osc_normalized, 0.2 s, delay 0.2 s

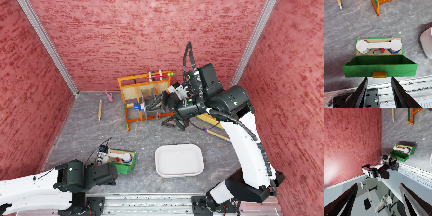R 181 -49 456, 9 85 -53, -3 -53 -85, 86. L 119 184 141, 52 -7 -85, -15 -99 -2, 49. Camera -131 -60 883, 63 -1 -77, -1 -100 0

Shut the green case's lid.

[0.000, 0.000, 0.000, 0.000, 0.000, 0.000, -0.89, 0.006, 0.001, -0.014, 0.000, 0.000, 0.000, -0.03]
